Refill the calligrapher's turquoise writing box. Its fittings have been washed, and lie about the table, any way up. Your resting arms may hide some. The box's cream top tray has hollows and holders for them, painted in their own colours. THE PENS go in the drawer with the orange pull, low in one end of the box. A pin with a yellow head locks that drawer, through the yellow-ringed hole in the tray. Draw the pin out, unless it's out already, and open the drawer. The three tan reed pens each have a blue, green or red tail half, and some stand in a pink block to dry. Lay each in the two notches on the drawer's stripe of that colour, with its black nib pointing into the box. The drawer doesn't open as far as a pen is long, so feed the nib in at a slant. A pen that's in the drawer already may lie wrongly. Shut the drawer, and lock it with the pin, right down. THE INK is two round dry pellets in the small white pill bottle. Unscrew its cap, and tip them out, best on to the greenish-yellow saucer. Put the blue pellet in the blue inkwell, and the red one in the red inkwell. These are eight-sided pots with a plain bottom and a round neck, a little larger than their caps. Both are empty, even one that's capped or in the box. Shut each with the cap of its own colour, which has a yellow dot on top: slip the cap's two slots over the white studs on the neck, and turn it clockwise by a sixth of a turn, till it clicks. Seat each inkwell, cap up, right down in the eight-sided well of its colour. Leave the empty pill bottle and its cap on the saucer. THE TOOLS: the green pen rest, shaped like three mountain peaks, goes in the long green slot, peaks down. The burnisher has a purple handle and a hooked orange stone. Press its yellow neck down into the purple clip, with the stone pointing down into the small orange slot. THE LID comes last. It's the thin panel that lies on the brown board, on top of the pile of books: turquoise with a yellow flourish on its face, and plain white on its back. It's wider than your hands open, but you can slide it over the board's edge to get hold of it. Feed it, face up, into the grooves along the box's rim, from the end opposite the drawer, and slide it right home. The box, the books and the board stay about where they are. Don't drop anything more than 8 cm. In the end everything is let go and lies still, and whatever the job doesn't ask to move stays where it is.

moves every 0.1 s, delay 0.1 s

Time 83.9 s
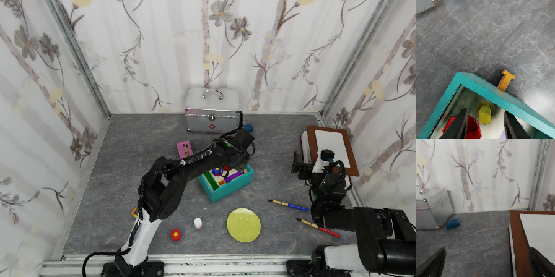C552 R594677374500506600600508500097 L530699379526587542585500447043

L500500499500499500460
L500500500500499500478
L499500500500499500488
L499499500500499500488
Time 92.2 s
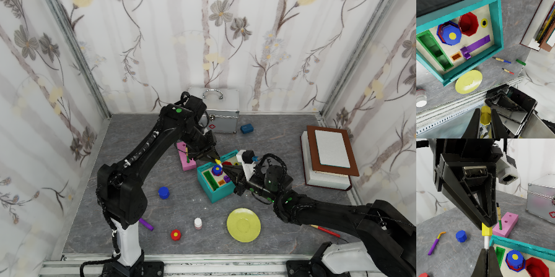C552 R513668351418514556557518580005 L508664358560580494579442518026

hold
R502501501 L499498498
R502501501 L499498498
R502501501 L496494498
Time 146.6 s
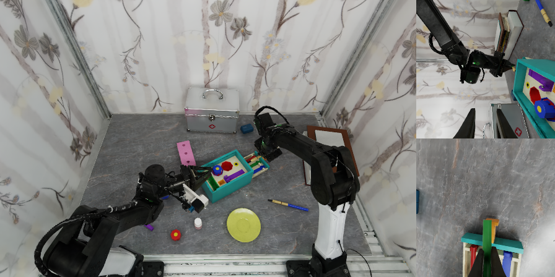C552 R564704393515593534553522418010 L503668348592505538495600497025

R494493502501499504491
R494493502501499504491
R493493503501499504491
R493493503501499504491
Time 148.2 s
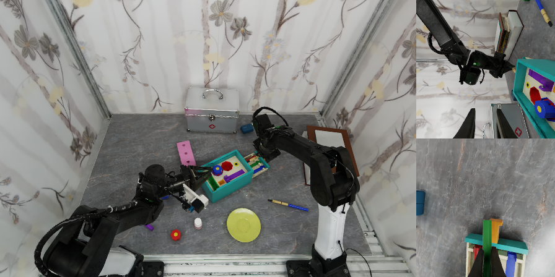C552 R562704394516591538553525419010 L503668348592505538495600497025

R499501497
R499500497
R498499498
R498498498
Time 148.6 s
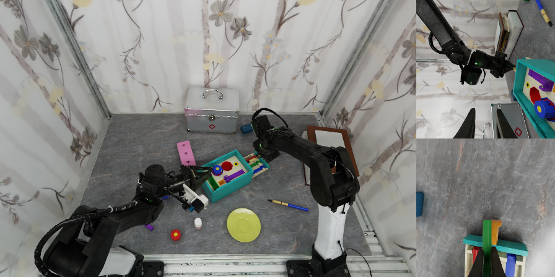C552 R563704394518590540552525419010 L503668348592505538495600497025

R498499498
R498499498
R498500498
R498500499
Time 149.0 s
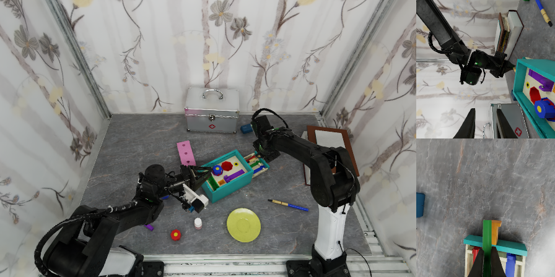C552 R563704394518590540552526418010 L503668348592505538495600497025

R498500499
R494501496
R491503494498499500491
R489503493
R486505491
R483506490498498502491
R480508489497497503491
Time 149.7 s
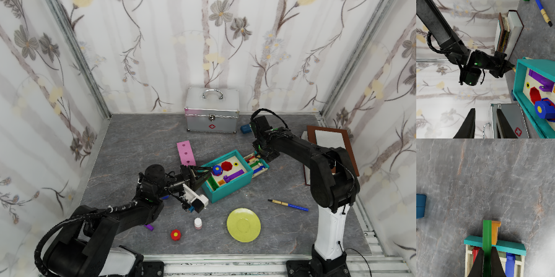C552 R562703393521589541552526419010 L503668348592505538495600497025

R481510489496497504491
R482512490495498505491
R483513490495498506491
R483515490494498507491
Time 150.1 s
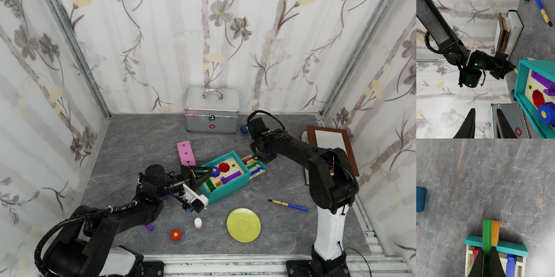C552 R560704392520589541552526419010 L503668348592505538495600497025

R481516489494498507491
R479517488493497508491
R478517488493497508491
R477518488493497508491
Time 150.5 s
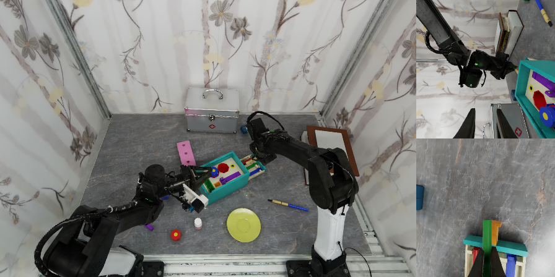C552 R558705391518590540551526418010 L503668348592505538495600497025

R477519488493497509491
R478519487492497509491
R478519487492497509491
R478519488492498509491
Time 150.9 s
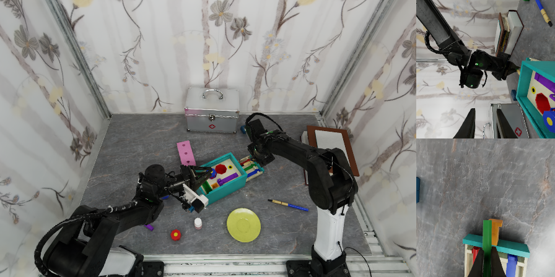C552 R555706389513592538550527418010 L503668348592505538495600497025

R478519488493498508491
R479519488493498508491
R479519489492497508491
R479519489492497509491
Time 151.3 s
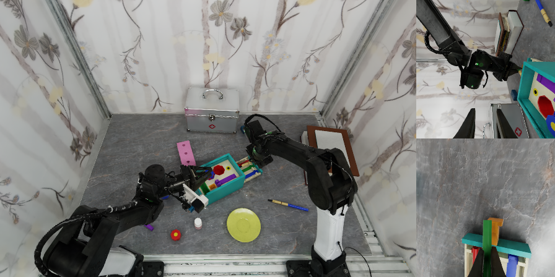C552 R553707388510593536549527417010 L503668348592505538495600497025

R482520491492497510491
R484522492491498511491
R486523493491498511491
R489523495491498512491
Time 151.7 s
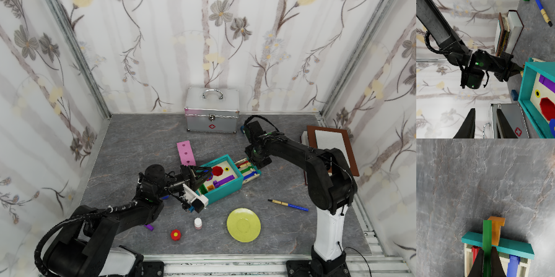C552 R551708386505594533548527417010 L503668348592505538495600497025

R491522497492498511491
R492522499492498511491
R492522499492499510491
R493522498492499508491
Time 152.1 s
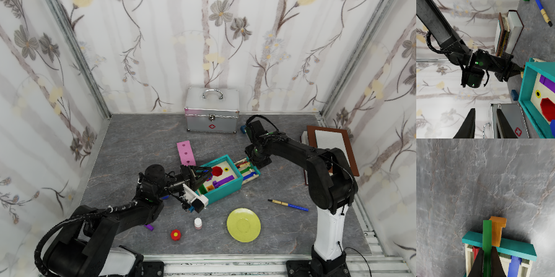C552 R550709387498595532547529416010 L503668348592505538495600497025

R494522498493499506491
R496522497493499505491
R496522497493499504491
R497522496493499504491
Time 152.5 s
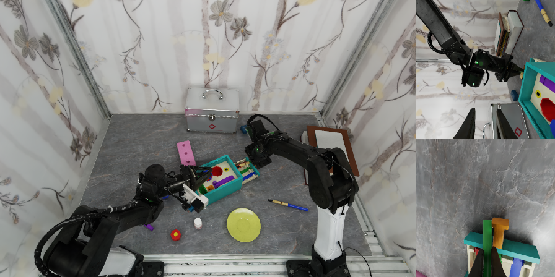C552 R549709387495595531547530417010 L503668348592505538495600497025

R498520496494499502491
R500513496496500500491
R501513495496500499491
R501513495496500499491
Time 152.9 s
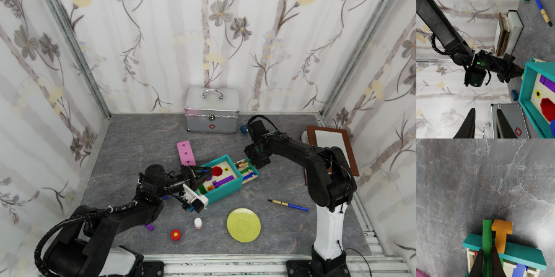C552 R549711387493595529546529416010 L503668348592505538495600497025

R501513495496500499491
R501513495496500499491
R501513495496500499491
R501513495496500499491
R501513495496500499491
R501513495496500499491
R501513495496500499491
R502508496498500495491
R502503497501500492491
R501500497502500489491
R500496497504500487491
R503494499504500488491
R507493501504500489491
R509492503504500490491
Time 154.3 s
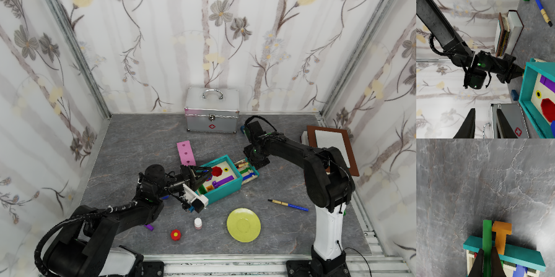C552 R549711387500595532547528417010 L503668348592505538495600497025

R511491504504500490491
R513489505504500490491
R516488507504500489491
R518486508505500489491
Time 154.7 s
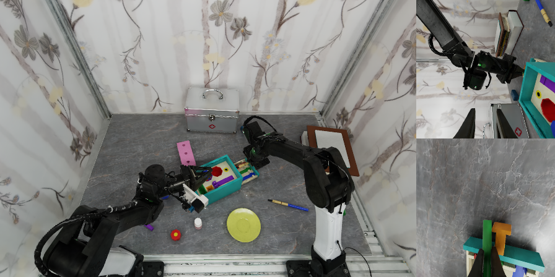C552 R549710387502594533549528417010 L503668348592505538495600497025

R521484510506500488491
R523483512507501487491
R526481513507502487491
R526479515508503487491
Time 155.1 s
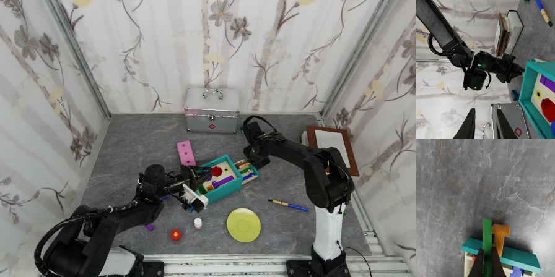C552 R551710387506594533552526418010 L503668348592505538495600497025

R526477517509503488491
R526477517509503489491
R526477518508503491491
R526476519508503492491
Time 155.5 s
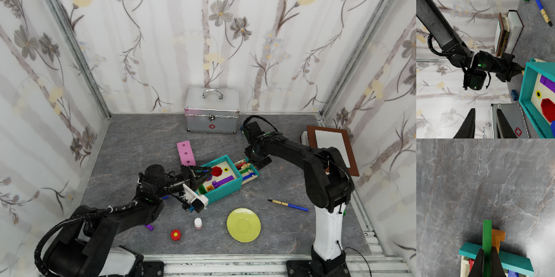C552 R553710388510594534554524419010 L503668348592505538495600497025

R527477519508503493491
R527478518507503493491
R525480516507502493491
R521480515507502493491
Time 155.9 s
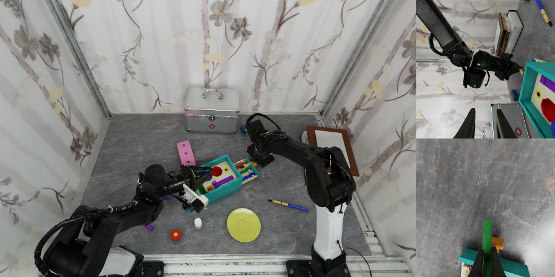C552 R556709389511594534554523419010 L503668348592505538495600497025

R518480514507503494491
R516480514507503494491
R516480514507503494491
R516480514507503494491
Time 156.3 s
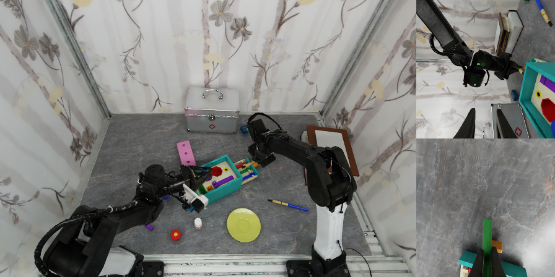C552 R557708390511593534554523419010 L503668348592505538495600497025

R516481513507503494491
R516483511507503494491
R512487507505502495491
R507489505504502497491
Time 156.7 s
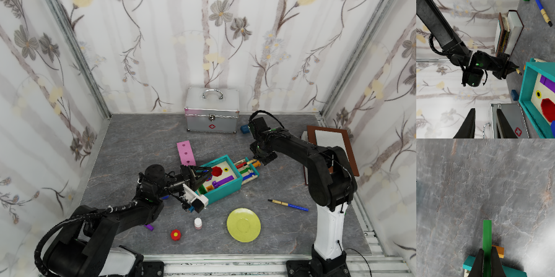C552 R560706392516592537554523419010 L503668348592505538495600497025

R503490504504501499491
R501491503503501500491
R500494502
R499498501
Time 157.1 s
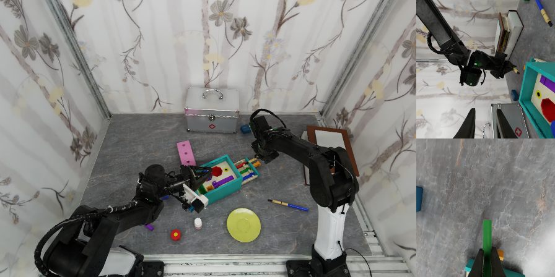C552 R561704393517590539553525419010 L503668348592505538495600497025

R499501500
R499502500
R499502500
R499502500
R499502500
R499502500
R499502500
R499502500
R499502500
R502503494498501499491 L498500506495498500500
R505504488497503498491 L495500512490495500500
R513508471493509494491 L487498526477488499500
R522511454489514489491 L480495539466481497500
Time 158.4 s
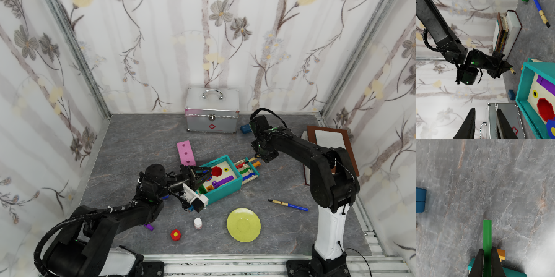C552 R561704392518590539551525418010 L502668350591509540495599489025

R534516435487519483491 L471494544456474495500
R540519425486521479491 L465501542449470494500
R537520432488518479491 L458508532445467493500
R533519445491515481491 L453511524443465492500
